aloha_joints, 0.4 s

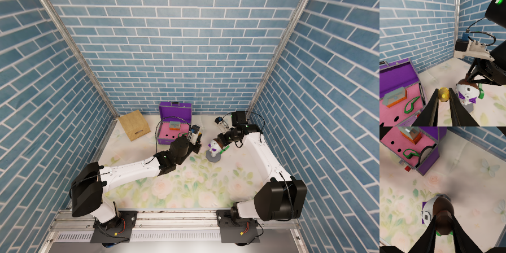R joints 3 85 77 -54 -15 -27, 358 -244 194, 43 28 -86, 55 -84 0, 28. L joints -58 100 71 18 -24 -2, 337 -115 265, 82 -55 -18, -57 -82 -5, 19. Camera -54 -58 801, 64 -1 -77, -1 -100 1
[-1.020, 1.754, 1.245, 0.311, -0.422, -0.029, 0.21, 0.051, 1.490, 1.345, -0.940, -0.261, -0.472, 0.31]

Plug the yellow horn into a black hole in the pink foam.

[-0.791, 1.760, 1.290, -0.068, -0.282, -0.085, 0.08, 0.265, 1.407, 1.283, -0.920, 0.208, 0.349, 0.19]
